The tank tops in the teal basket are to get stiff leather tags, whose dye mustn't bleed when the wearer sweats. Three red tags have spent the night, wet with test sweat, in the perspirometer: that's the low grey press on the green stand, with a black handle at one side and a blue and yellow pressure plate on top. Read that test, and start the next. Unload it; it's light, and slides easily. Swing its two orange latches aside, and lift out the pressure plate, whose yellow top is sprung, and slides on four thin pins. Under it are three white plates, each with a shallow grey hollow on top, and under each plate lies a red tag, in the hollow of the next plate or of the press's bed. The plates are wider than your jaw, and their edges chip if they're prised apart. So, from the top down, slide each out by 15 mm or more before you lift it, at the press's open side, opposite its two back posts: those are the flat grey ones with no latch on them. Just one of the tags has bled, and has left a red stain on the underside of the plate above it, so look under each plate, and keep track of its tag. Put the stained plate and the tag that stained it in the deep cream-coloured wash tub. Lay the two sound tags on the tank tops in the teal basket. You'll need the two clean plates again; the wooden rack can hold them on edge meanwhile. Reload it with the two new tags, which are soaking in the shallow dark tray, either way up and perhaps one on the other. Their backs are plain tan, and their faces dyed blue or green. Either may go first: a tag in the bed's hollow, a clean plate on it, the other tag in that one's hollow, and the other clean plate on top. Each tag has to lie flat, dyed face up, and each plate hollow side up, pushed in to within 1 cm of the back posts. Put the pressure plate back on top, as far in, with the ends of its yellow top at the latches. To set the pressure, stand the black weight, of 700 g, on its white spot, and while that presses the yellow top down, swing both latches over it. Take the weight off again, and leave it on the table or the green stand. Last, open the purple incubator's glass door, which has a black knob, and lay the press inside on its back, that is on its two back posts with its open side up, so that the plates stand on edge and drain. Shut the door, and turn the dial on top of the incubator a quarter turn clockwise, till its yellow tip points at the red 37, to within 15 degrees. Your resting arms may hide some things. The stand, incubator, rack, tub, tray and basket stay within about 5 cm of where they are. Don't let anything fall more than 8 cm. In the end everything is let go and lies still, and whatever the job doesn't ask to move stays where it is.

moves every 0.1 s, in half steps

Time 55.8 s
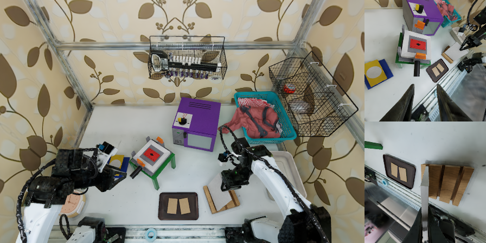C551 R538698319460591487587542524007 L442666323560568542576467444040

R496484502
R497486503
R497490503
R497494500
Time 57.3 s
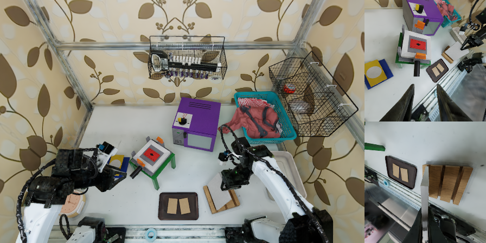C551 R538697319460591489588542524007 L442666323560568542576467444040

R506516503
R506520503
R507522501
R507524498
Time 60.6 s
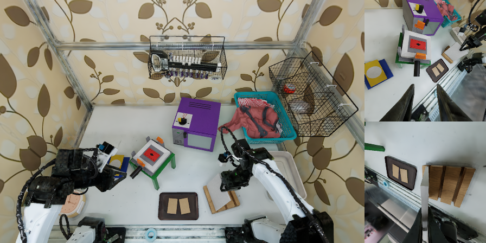C551 R537698319459591490587542524007 L442666323560568542576467444040

R500494503
R500494503
R500494503
R500496503
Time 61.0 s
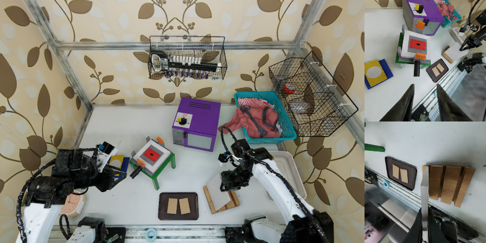C551 R537698319459591490587542523007 L442666323560568542576467444040

R501496501
hold
hold
hold
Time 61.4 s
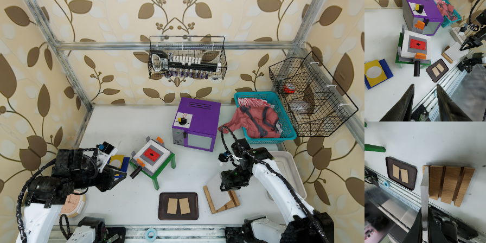C551 R537698319459591490587542523007 L442666323560568542576467444040

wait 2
R501502501
R503504503
R504508504
R504510504
R504512504
R506514503
R506518503
R507520501
R508522500
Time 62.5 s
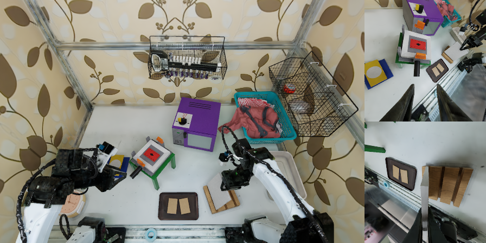C551 R538698319459591491587542523007 L442666323560568542576467444040

R508524497
R506522497
R504520496
R503518497
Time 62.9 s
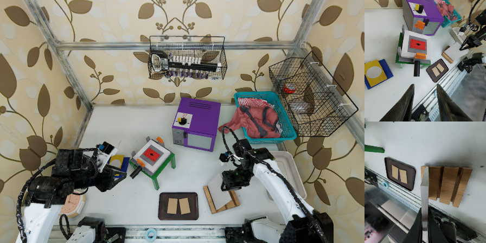C551 R538699319459591491588542523007 L442666323560568542576467444040

R503518497
R503518497
R503518497
R504516498
R506510500
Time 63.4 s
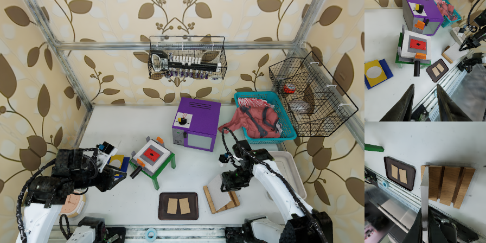C551 R538700319458590490587543523007 L442666323560568542576467444040

R504508501
R504506501
R504504501
R504502501
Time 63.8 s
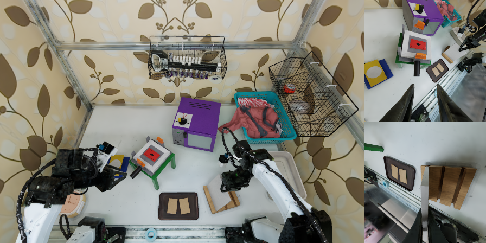C551 R538700319457590489587544523007 L442666323560568542576467444040

R504502501
R503502500
R504502501
R503502500
R503502500
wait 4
R503502500499498499514
R503502500499498499510
R500500500497500500507
R493494499497502506500
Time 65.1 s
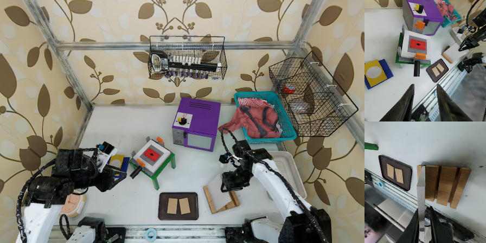C551 R539702319461591490588540525017 L442666323560568542576467444040

R491494498499502507500
R493494499497502506500
R493494499
R492496500500506497500
R492496500501512487500
R486496501506514473500
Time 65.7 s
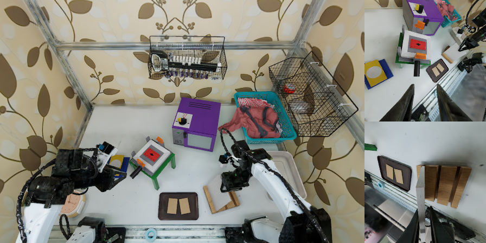C551 R539702319464593489590538523017 L442666323560568542576467444040

R480494501513516463500
R476494502517514461500
R475492510521514462500
R476494511520514467500
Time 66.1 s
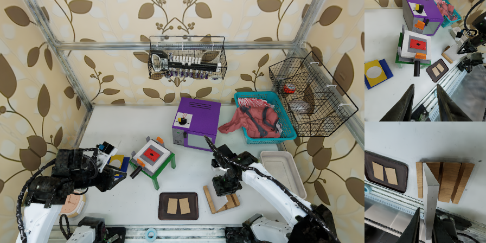C551 R534703316482598493595519526017 L442666323560568542576467444040

R476496511517512470500
R481496509513510477500
R483494509511506485500
R488492510508504494500
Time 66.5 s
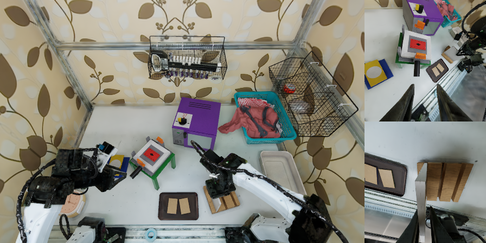C551 R531704315494600497596507527017 L442666323560568542576467444040

R491490510507502498500
R497476503503502497500
R501462499501502496500
R492430503503498497512
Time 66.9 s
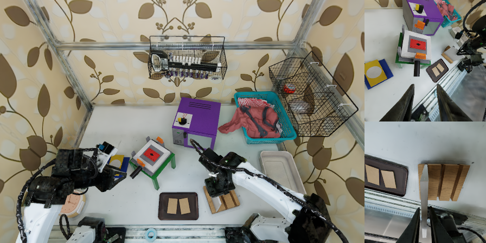C551 R530701316494600498596506527019 L442666323560568542576467444040

R486408506504494496512
R446406532513480501516
R413418553520468505510
R389438561522460506514
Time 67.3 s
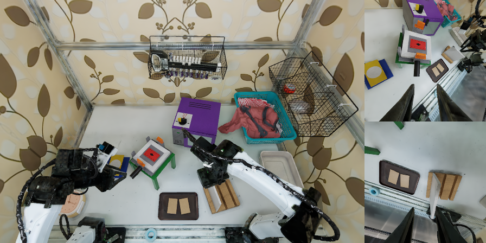C551 R520687322491600504593507537039 L442666323560568542576467444040

R378448565524456509509
R374450564526456510514
R370450565529456513510
R367450565530456514513
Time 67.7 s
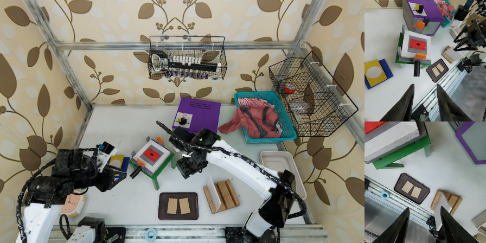C551 R500680332485598511582506557057 L442666323560568542576467444040

R367450565530456514509
R368454564530456514505
R371458564528458514500
R391468554525464512500
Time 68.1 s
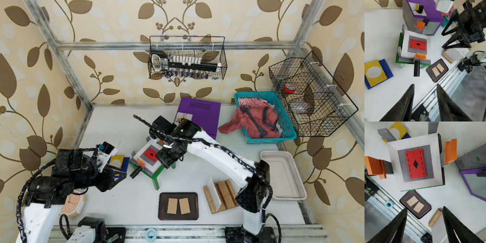C551 R480675343475595519569503573063 L442666323560568542576467444040

R407474548522470512500
R436482531516480509500
R451484521512488508500
R466486510509492508500
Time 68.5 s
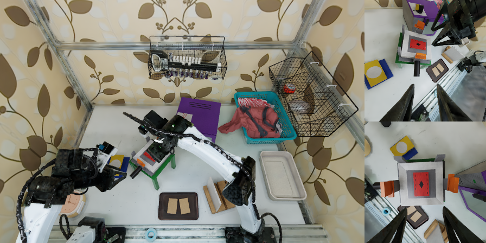C551 R472674349470593522562501579063 L442666323560568542576467444040

R475488504507494507500
R480490501506496505500
R480490501503496506500
R482490499503498506500
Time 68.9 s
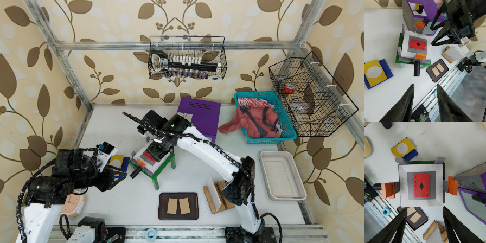C551 R471673349470593523561500579063 L442666323560568542576467444040

R482490499503498506500
R483492498
R486494498
R492496500
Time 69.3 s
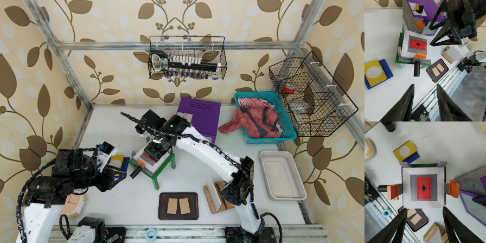C551 R470672349468592524560500580063 L442666323560568542576467444040

hold
hold
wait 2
R499512501497500494500
R497522503494500489500
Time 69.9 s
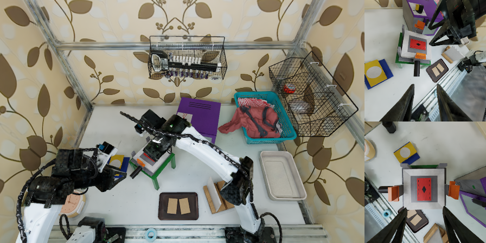C551 R469672349467591524560500580063 L442666323560568542576467444040

R486536509489500485500
R479548511486498479500
R474556514489498485500
R475564512493498490500
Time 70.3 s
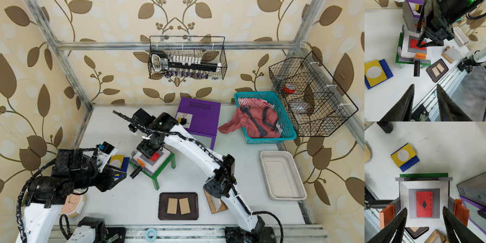C551 R462679354471593521560500580063 L442666323560568542576467444040

R496556499494498492500
R501542496
R505526494498500496500
R511502491500500497500
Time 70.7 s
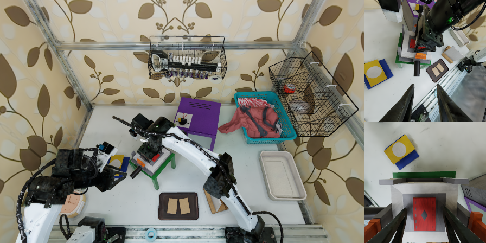C551 R461686354473595519560501580063 L442666323560568542576467444040

R511504491
R511504491
R511504491
R511504491
R511504491
R511504491
R511504491
R511504491
